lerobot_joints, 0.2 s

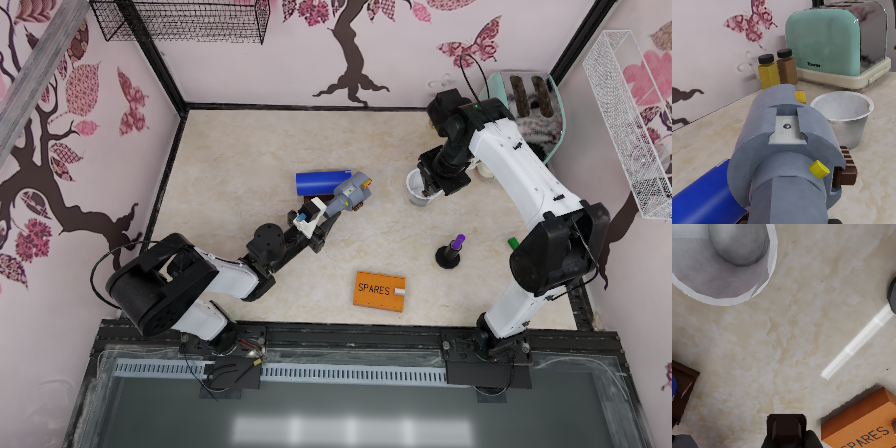R joints 22 100 97 -80 -5 78, 318 -171 192, 7 12 -99, -84 -52 -13, 11. L joints -40 86 12 70 3 8, 275 58 157, 72 -69 -6, -69 -71 -15, 34. Camera -130 20 875, 46 3 -89, 3 -100 -2
{"right_j1.pos": 21.7, "right_j2.pos": 100.4, "right_j3.pos": 96.9, "right_j4.pos": -79.9, "right_j5.pos": -5.3, "right_j6.pos": 78.0, "right_grip.pos": 12, "left_j1.pos": -39.9, "left_j2.pos": 85.5, "left_j3.pos": 12.3, "left_j4.pos": 70.3, "left_j5.pos": 3.5, "left_j6.pos": 7.7, "left_grip.pos": 36}

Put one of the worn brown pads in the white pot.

{"right_j1.pos": 18.8, "right_j2.pos": 104.4, "right_j3.pos": 96.5, "right_j4.pos": -75.2, "right_j5.pos": -6.7, "right_j6.pos": 73.1, "right_grip.pos": 7, "left_j1.pos": -39.3, "left_j2.pos": 86.2, "left_j3.pos": 12.0, "left_j4.pos": 71.2, "left_j5.pos": 4.5, "left_j6.pos": 7.8, "left_grip.pos": 0}
